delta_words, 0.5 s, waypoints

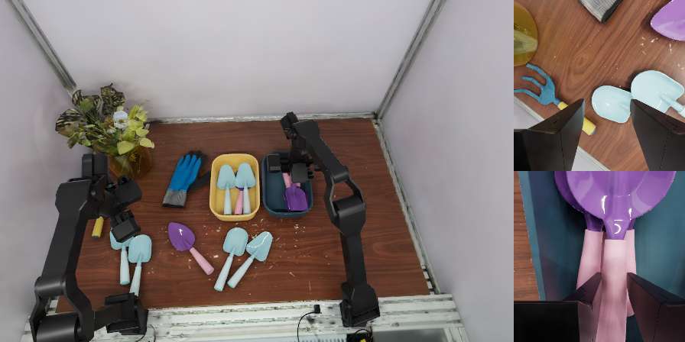R 135 900 563, -1 100 5, -100 0 -5, 17. L -371 792 367, -5 95 29, 56 27 -78, 37. Camera 967, 1 84 53, 100 -1 0

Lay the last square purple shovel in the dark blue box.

R down 4 tipaway 0 open 17 L right 0 tipaway 0 open 1
